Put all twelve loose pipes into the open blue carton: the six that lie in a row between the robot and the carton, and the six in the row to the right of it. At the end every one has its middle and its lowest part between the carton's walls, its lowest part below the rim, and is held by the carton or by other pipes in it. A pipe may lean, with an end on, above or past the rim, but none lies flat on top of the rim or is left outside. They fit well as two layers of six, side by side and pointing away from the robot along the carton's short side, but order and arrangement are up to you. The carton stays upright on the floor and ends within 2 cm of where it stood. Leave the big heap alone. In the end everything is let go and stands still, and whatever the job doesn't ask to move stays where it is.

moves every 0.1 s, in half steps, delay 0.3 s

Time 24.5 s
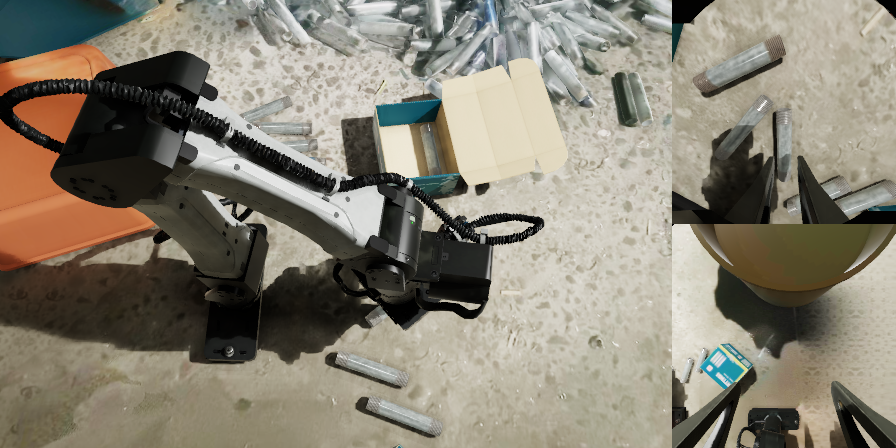C565 R529614182543590499500499400094 L518679306516598512563499422024

hold
hold
hold
L498512500500500500517
L500522500500500500517
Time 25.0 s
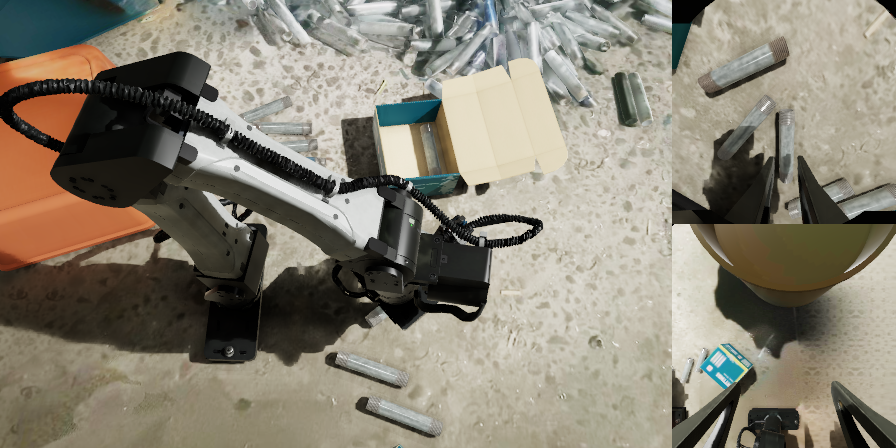C565 R529614182543590499500499400094 L518679306516598514564500423024

L502528500500500500509
L508526498
L512522498
L512520500
L512520500
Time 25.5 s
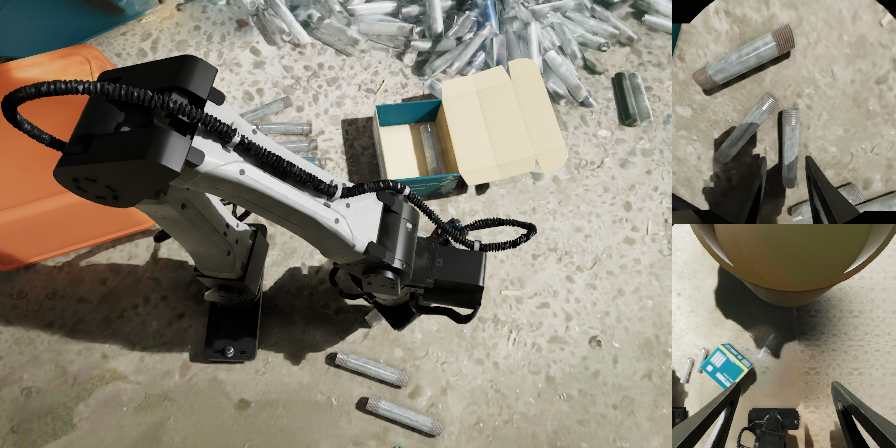C565 R529614182543590499500499400094 L517682307514598514563502423040

L510522500
L510518500
L508510500
L510506500
L508504500
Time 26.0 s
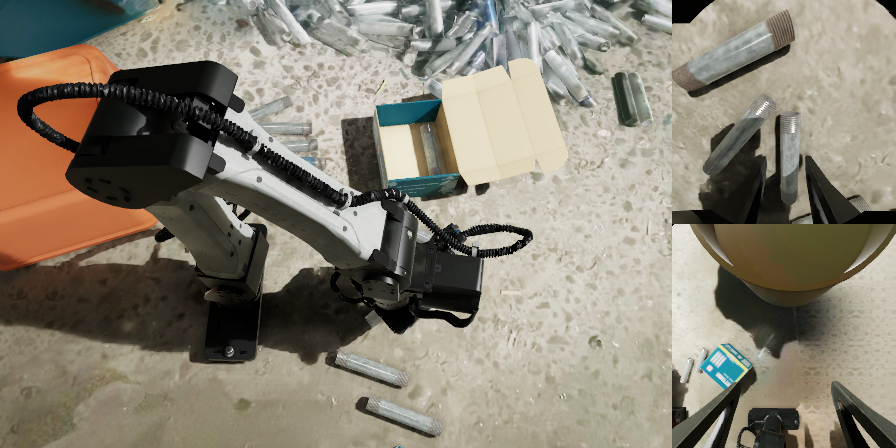C565 R529614182543590499500499400094 L517685306515598514563501423040

L506504500
L504504502
L502504502
hold
hold
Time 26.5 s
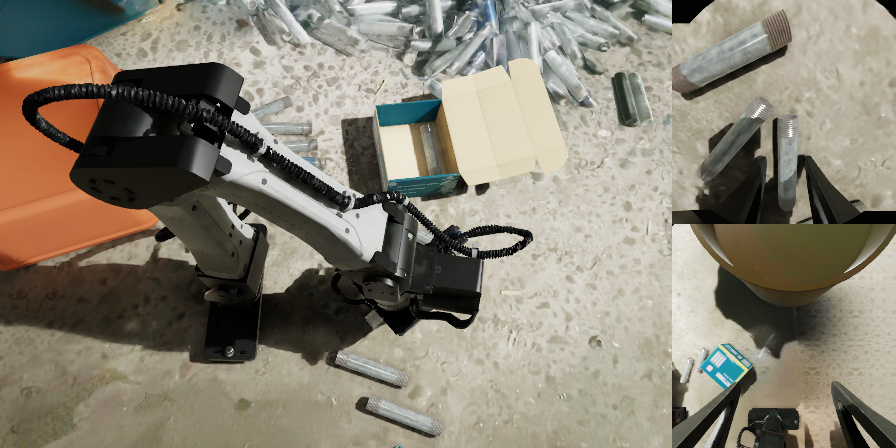C565 R529614182543590499500499400094 L518686306516598514563501423040

hold
L500500500500500500468
L500500500500500500468
L500500500500500500484
L500500500500500500491
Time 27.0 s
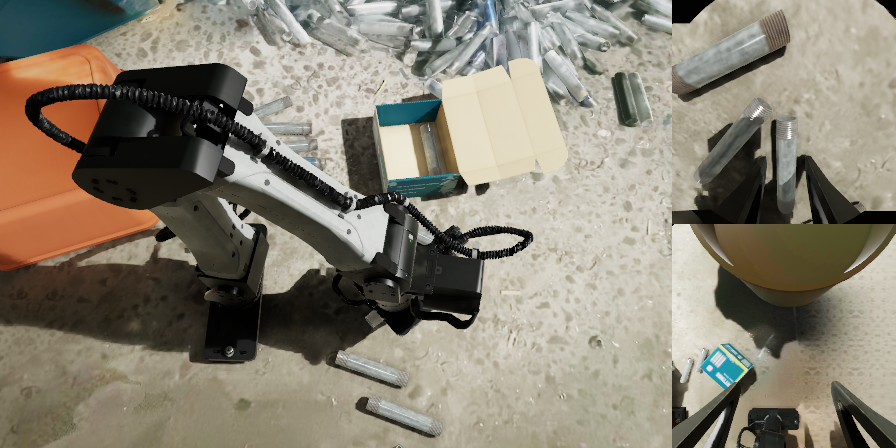C565 R529614182543590499500499400094 L518686306516598514563500423032

L500500500500500500491
L500500500500500500491
L500454500
L500410502500496500490
L504386528502480502490
L508378554506464502490
L495410582508454508490
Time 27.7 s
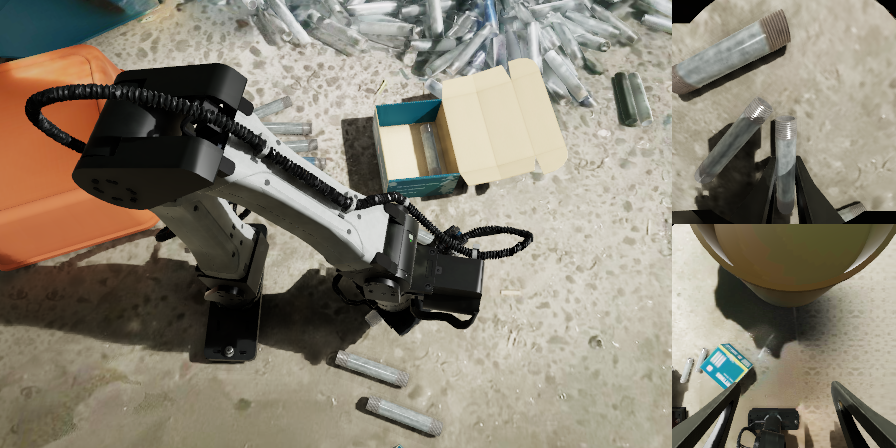C565 R529614182543590499500499400094 L518685306515598514563501423019

L479436590508454516490
L475456576506462516490
L481462574506464516490
L489464576506462514490
L493466572506466510490
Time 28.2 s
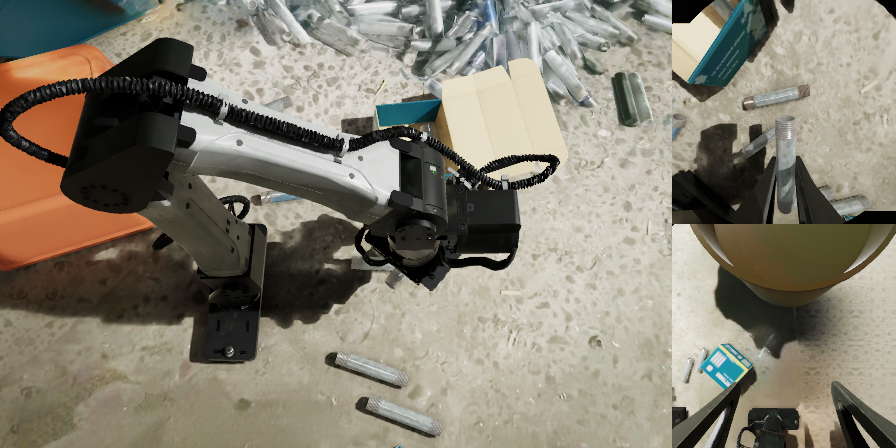C565 R529614182543590499500499400094 L522669318513597519579502438019

L495466576506464510490
L493468580504462510490
L495470574504466510490
L493474576504464512490
L491476576504464512490
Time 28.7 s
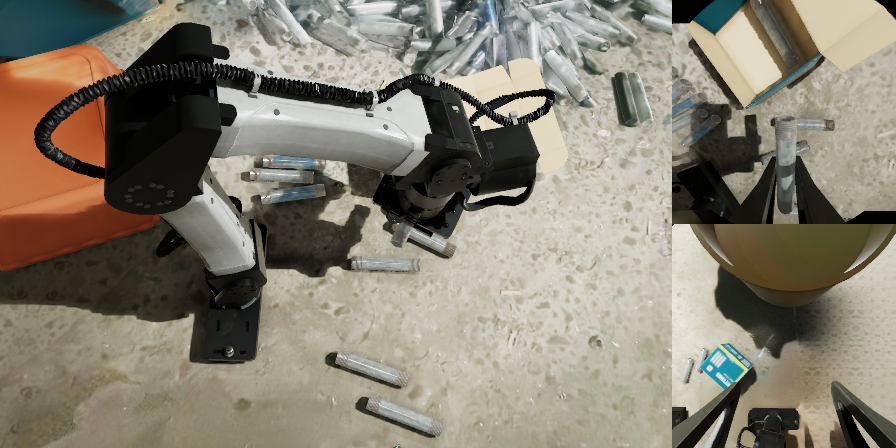C565 R529614182543590499500499400094 L522665332502597523590508458019

L491478572504464512490
L491480576504462512490
L491484576502462514490
L491486572502464512490
L486494562502466512490
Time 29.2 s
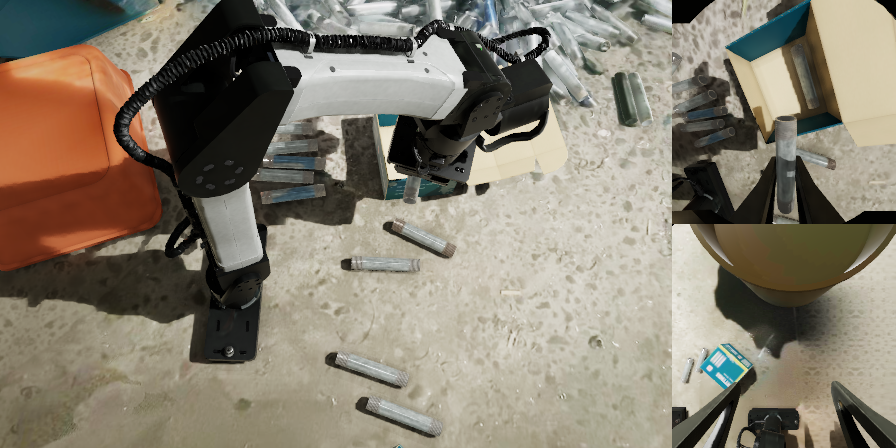C565 R529614182543590499500499400094 L524664348492597524597513479019

L484496548500472512490
L486498540500474512490
L486498534500478510490
L486494526500480510490
L484492522500482508490
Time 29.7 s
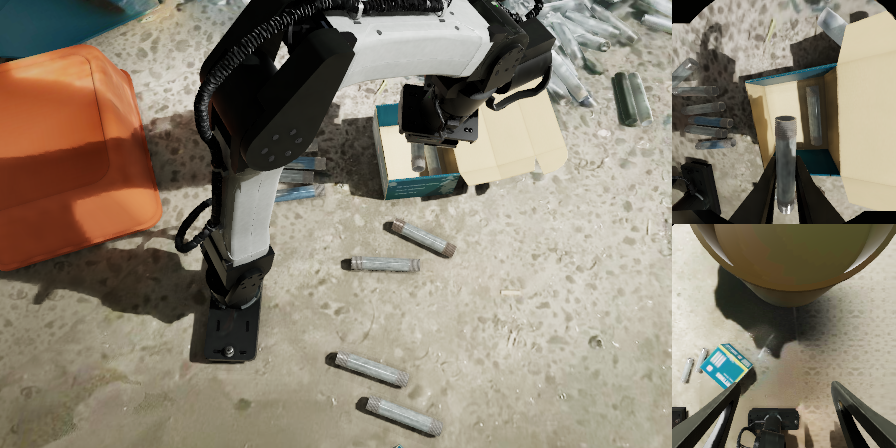C565 R529614182543590499500499400094 L526666361483596522598518499019

L486488518500486508490
L484494510500488508490
L484498506500492508490
L486502502500494508490
L486502502500494506490
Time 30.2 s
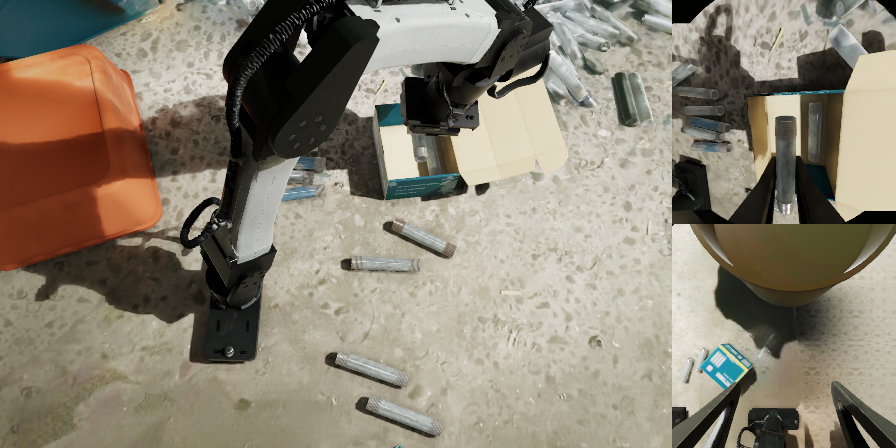C565 R529614182543590499500499400094 L526668366480596521598519507019

L486502502500494506490
L486500502500494506490
L486500502500494506490
L486500502500494506490
L486500502500496506490
L486500502500496506490
L488498500
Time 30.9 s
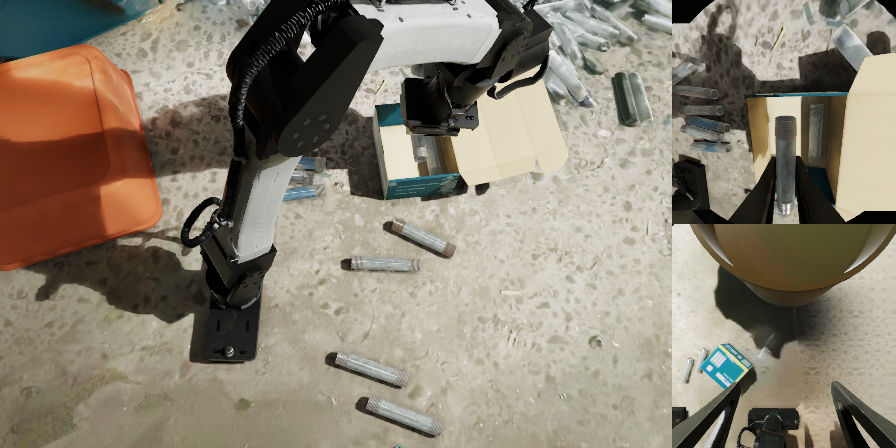C565 R529614182543590499500499400094 L526669366479596520598520508019

L490498498
L492498496
L494498496
L496498498
hold
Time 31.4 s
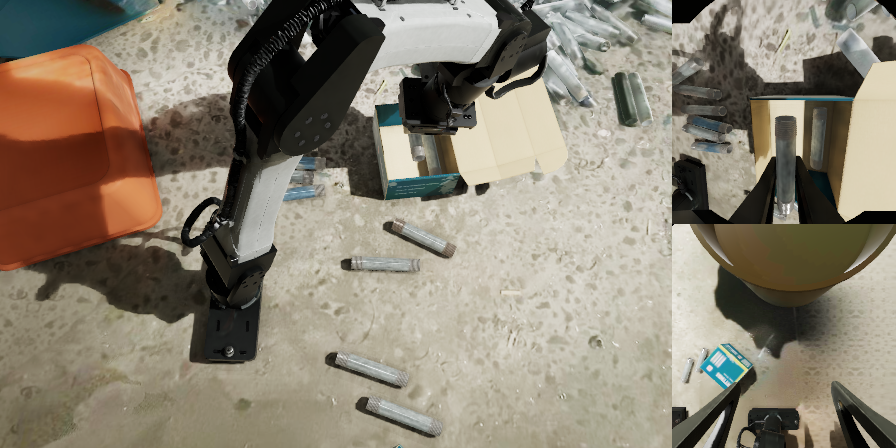C565 R529614182543590499500499400094 L525669367477595521597521511019

hold
hold
hold
hold
hold
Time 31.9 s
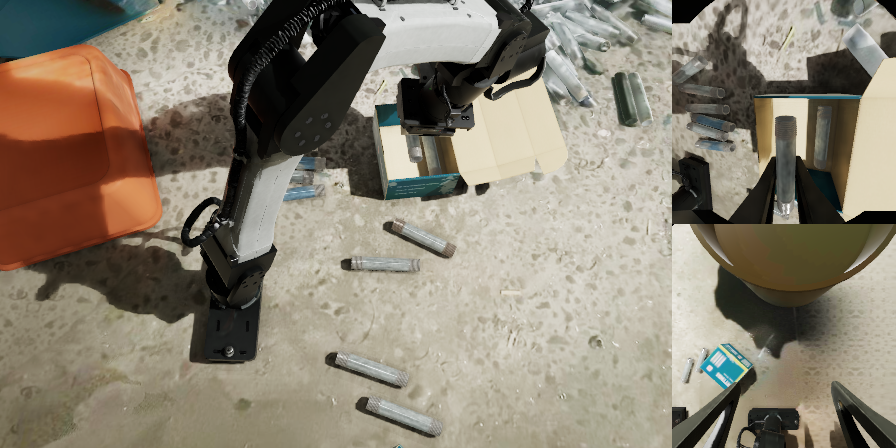C565 R529614182543590499500499400094 L524669366475595520597523511019

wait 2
L504498500
L500510500
L496522500
L492536500
L488548500
L492554502
L498552506502502494490
L504540506502502494490
L504538508504502494490
L504536506504504494490
L502534502502504494490
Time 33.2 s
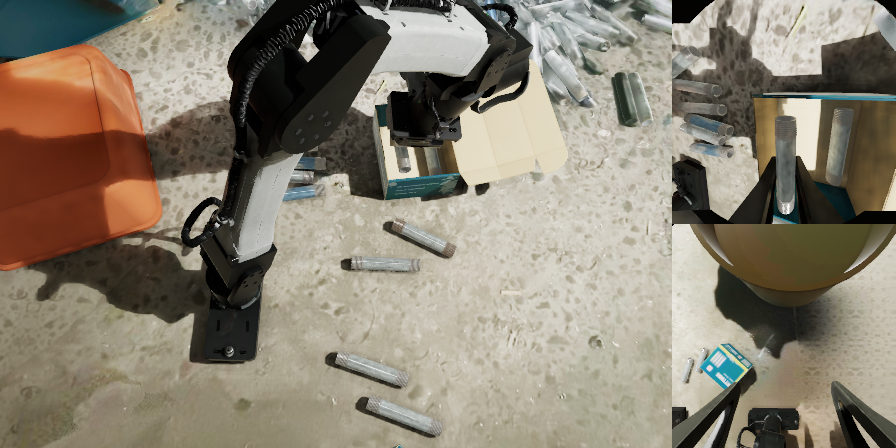C565 R529614182543590499500499400094 L520676365473595518596525512019

L502530504502504496490
L504528504502504494490
L502530504502504496490
L500528502
L502526502
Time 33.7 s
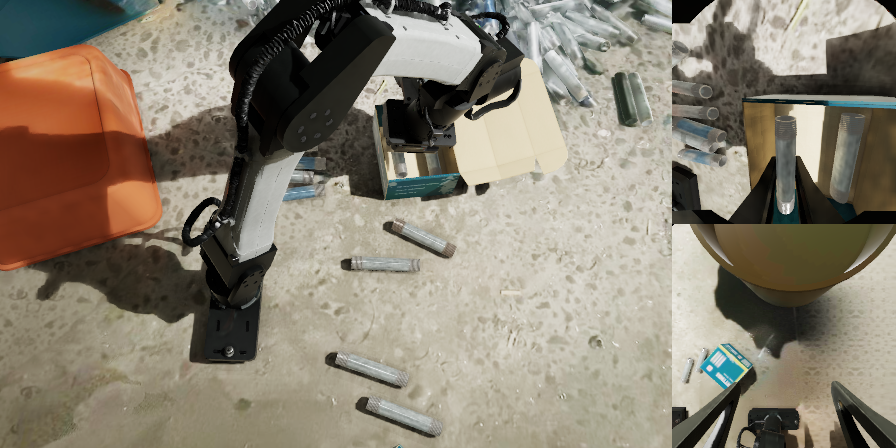C565 R529614182543590499500499400094 L520680365474595518596524512019

L502528502
L500524502
L502520502
L502516502
L504514502
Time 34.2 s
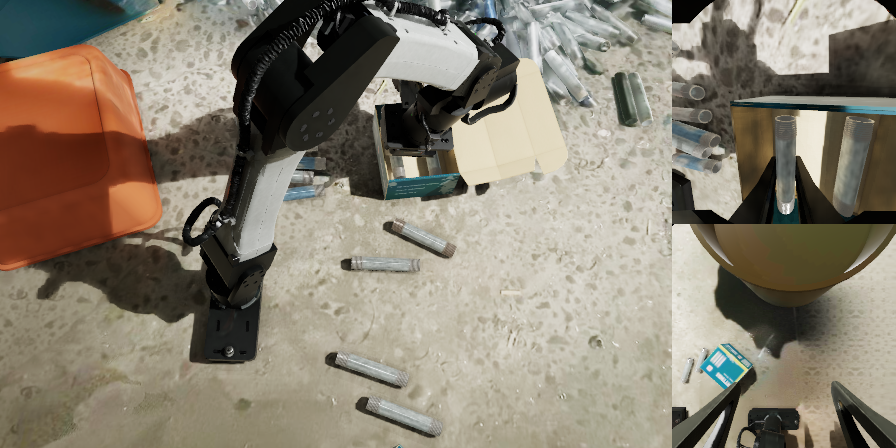C565 R529614182543590499500499400094 L519683366474595519596524512019

L502514502
L502512500
L502510500
L504506502
L504502502
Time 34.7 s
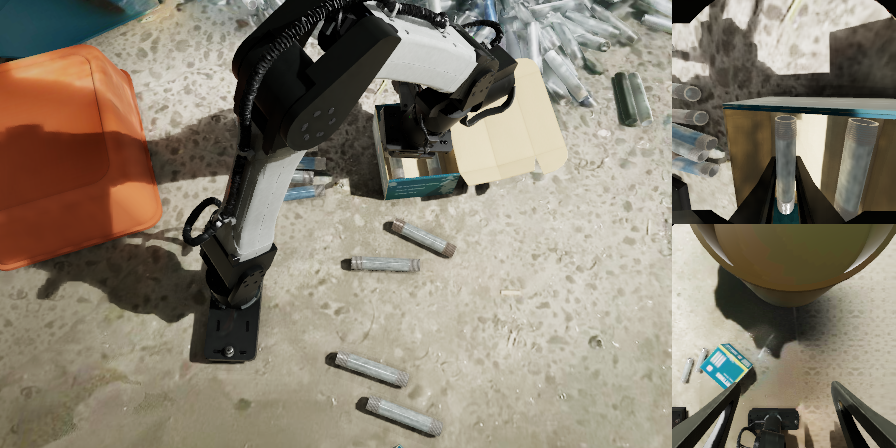C565 R529614182543590499500499400094 L519684366475595519597524511019

hold
hold
hold
hold
L498500498500500500514
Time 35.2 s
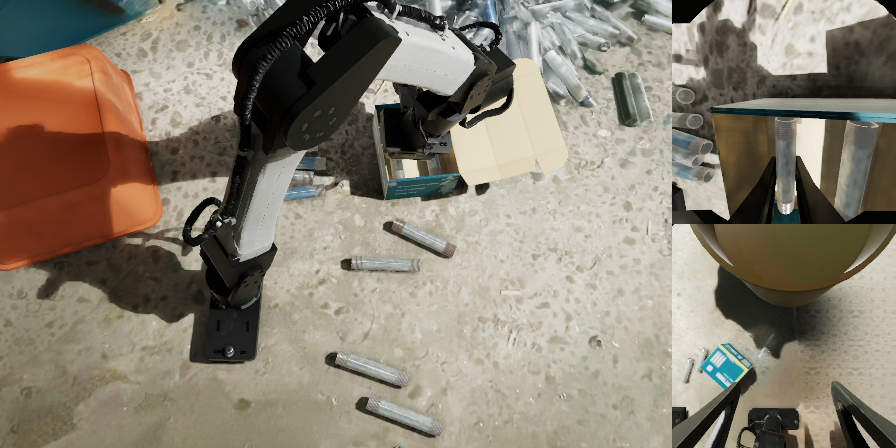C565 R529614182543590499500499400094 L519685366476595520597522510019

L498500498500500500505
hold
hold
hold
hold
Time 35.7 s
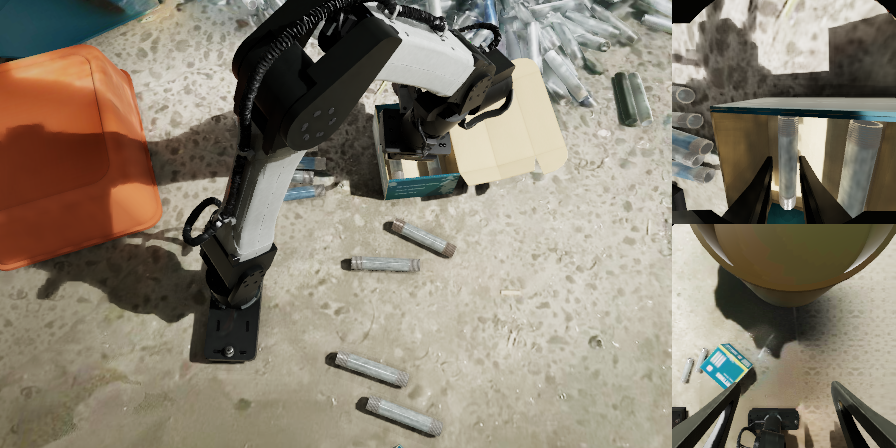C565 R529614182543590499500499400094 L519685366476595520597523510026

L504482500
L508464500
L512436498
L516410496
L512402492500516496500
L502404484500532496500
L494412468498546494500
L494424456498554494500
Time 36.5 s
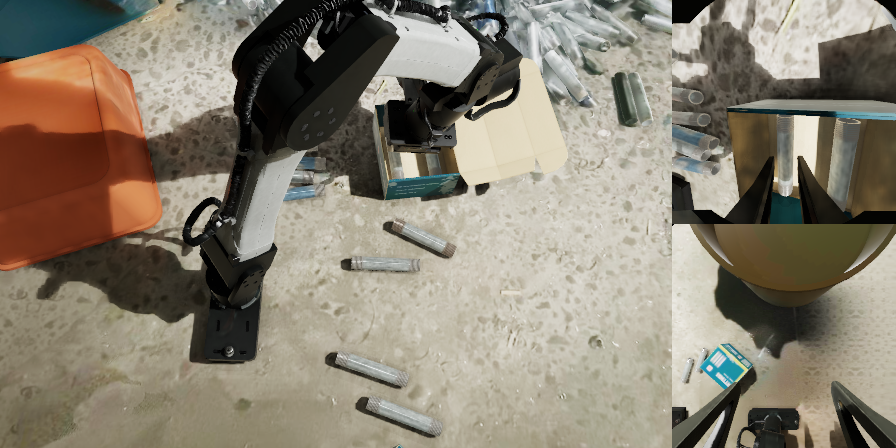C565 R529614182543590499500499400094 L521680367476595520597522510024

L490444442496558496500
L492458436494562498500
L499468434492562496500
L503474432492562492500
L507482430492562488500
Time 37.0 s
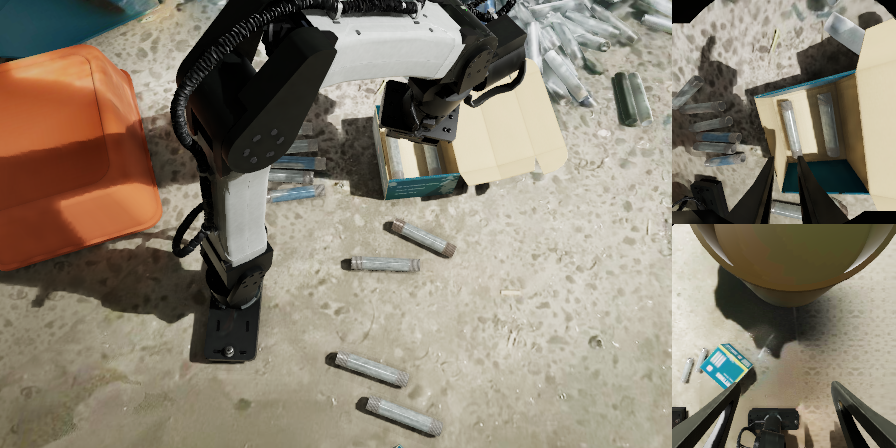C565 R529614182543590499500499400094 L520667363486595526597519485024

L513486432492562486500
L521488434490560484500
L524492436490560482500
L525496434490560482500
L523496432490562480500
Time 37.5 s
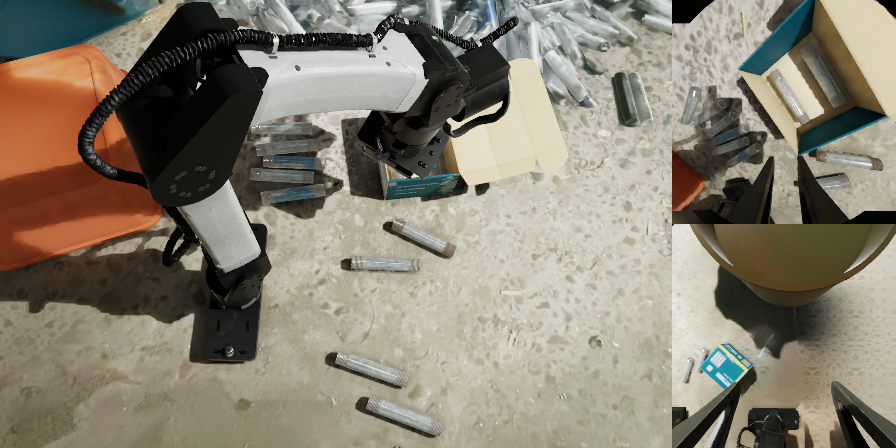C565 R529614182543590499500499400094 L515665351493596526585519451024

L525498432488562480500
L525500434488562480500
L527502434488562482500
L527504432486562482500
L527506432486562482500
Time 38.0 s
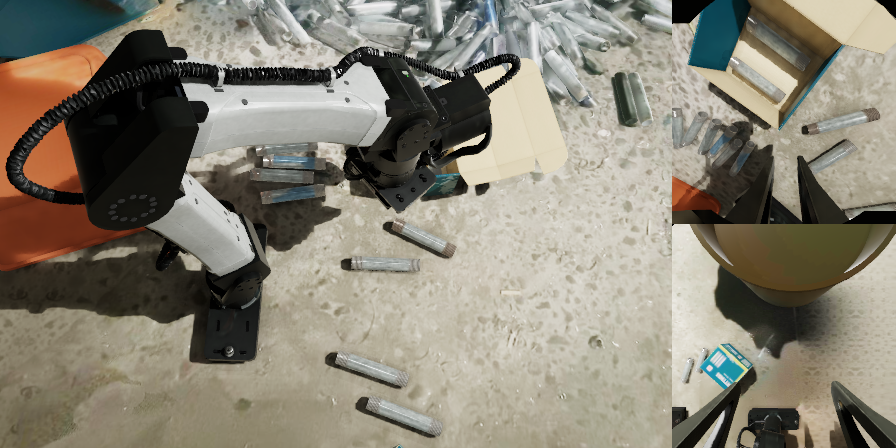C565 R529614182543590499500499400094 L513667341504598522563514424024

L525508432486562482500
L525510432486564482500
L526510436484560482500
L528502450486546482500
L530502456486542482500
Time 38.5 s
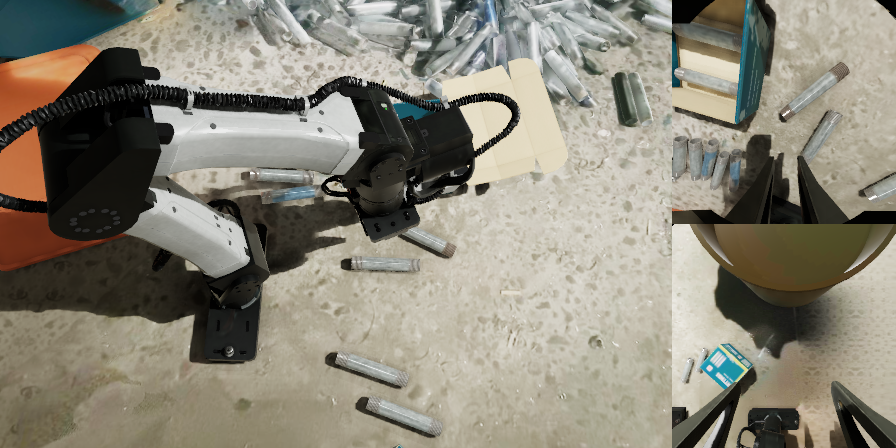C565 R529614182543590499500499400094 L512671331511599513533509406024

L530502458488538482500
L528504458488536484500
L526502460488532484500
L528496468488526484500
L526500472490518484500
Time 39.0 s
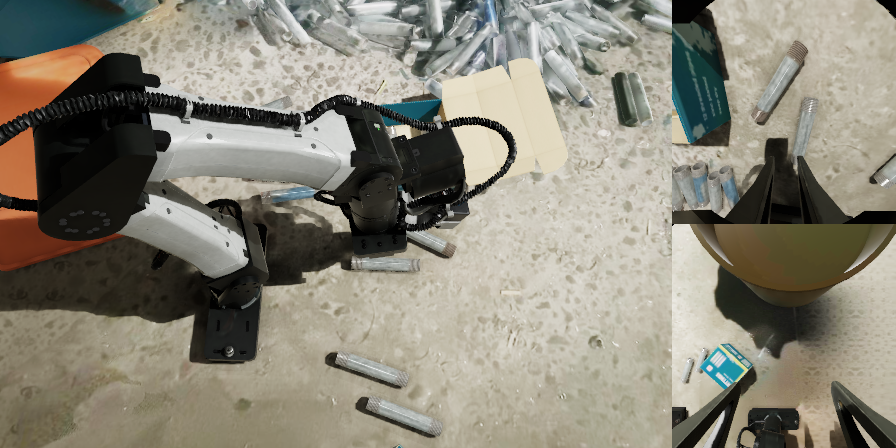C565 R529614182543590499500499400094 L512676325513599505509504400024

L528502476490514484500
L526506478490510486500
L526504478490508486500
L526500480490506486500
L524498478490506488500
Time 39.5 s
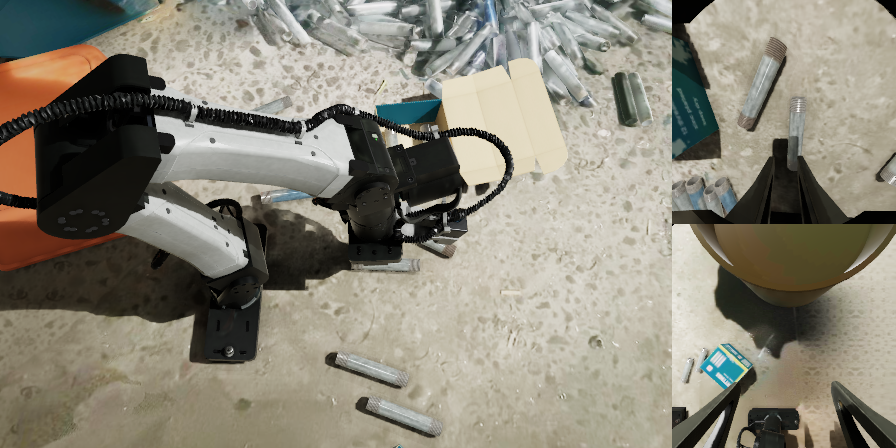C565 R529614182543590499500499400094 L512678323514599503499503400024

L524496478490506488500
L524494478490506488500
L522494478490506490500
L522494478490506490500
L518494482490506492500
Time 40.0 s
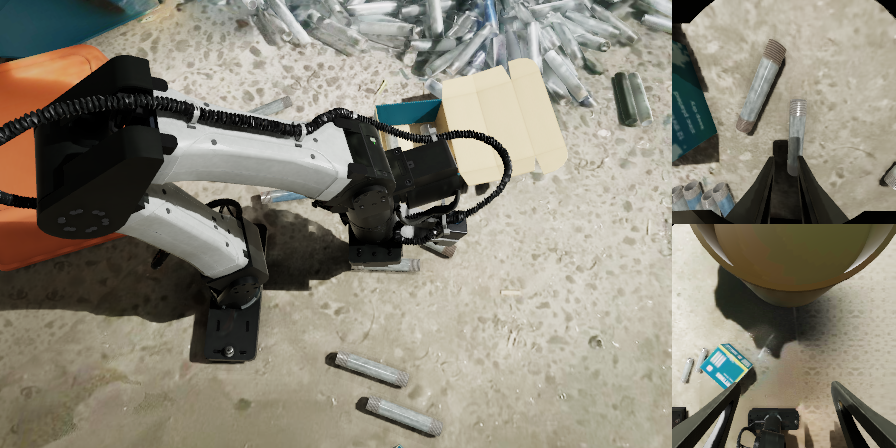C565 R529614182543590499500499400094 L512679323516599503498503400024

L514494488492504494500
L510496494496502496500
L506496498
L504496500
L502498502
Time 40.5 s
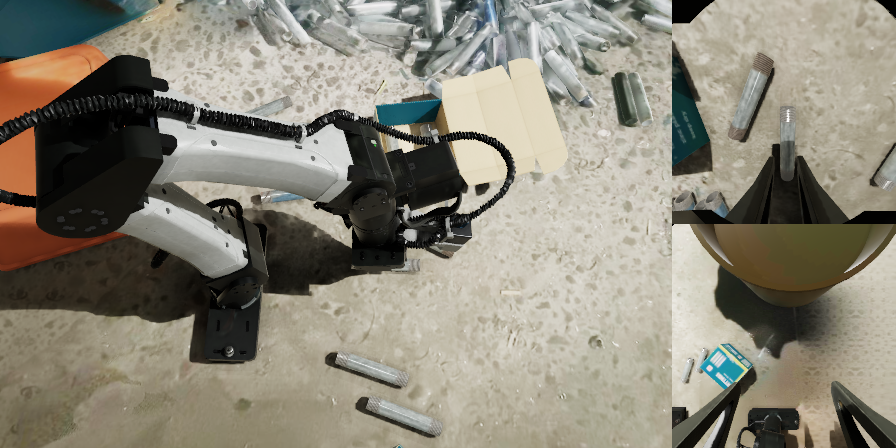C565 R529614182543590499500499400094 L514679320519598498496499400024

hold
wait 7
L502510502500500500517
L502520500500500500517
L502528500500500500510
L496532498
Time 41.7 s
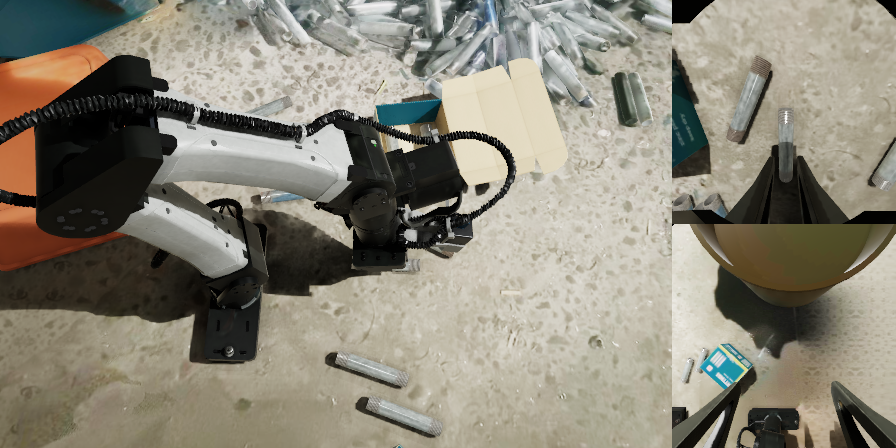C565 R529614182543590499500499400094 L515679320520598497496498400028

L490534498
L488534496
L490532496
L490532496
L490528496
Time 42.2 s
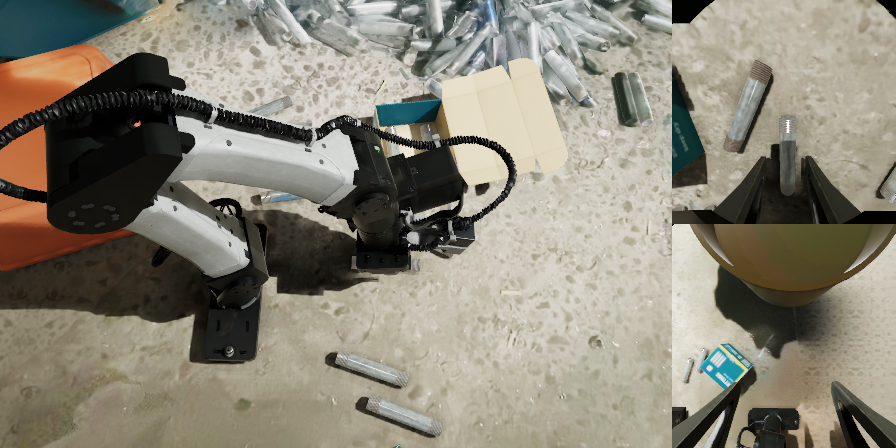C565 R529614182543590499500499400094 L516682321521598498495499400041

L488522496
L488516496
L486514496
L486514496
L484514496
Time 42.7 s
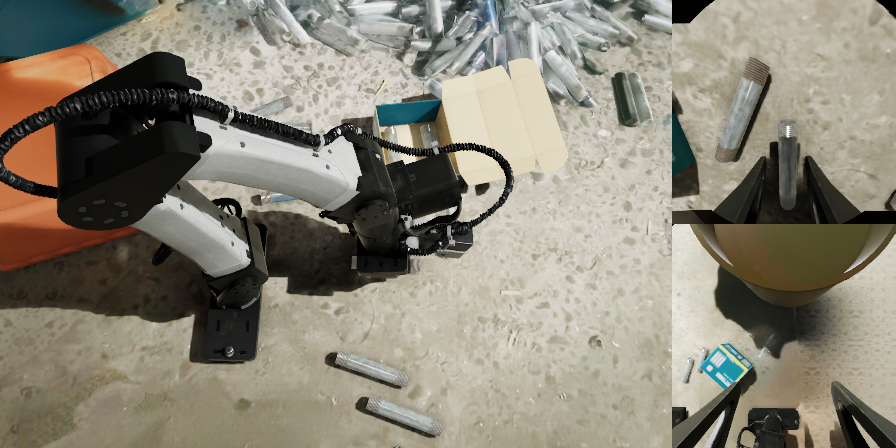C565 R529614182543590499500499400094 L517685320522598498495499400041

L486512498
L490508498
L496504500
hold
hold
